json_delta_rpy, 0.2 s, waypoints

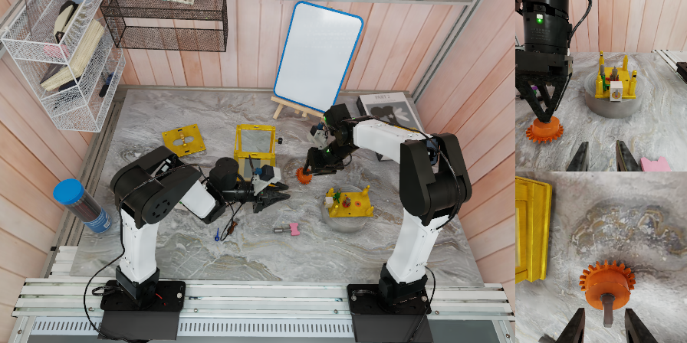R 356 -134 53, 7 39 -92, 22 -90 -37, 31. L 258 -49 98, 10 -98 -16, -100 -10 -1, 23. Camera -151 41 839, 54 -2 -84, 1 -100 2

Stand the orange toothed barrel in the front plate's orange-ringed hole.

{"right": {"position": {"x": 0.8, "y": -1.0, "z": -2.9}, "rotation": {"roll": -0.5, "pitch": 0.5, "yaw": -1.0}, "grip": 0.09}, "left": {"grip": 0.26}}
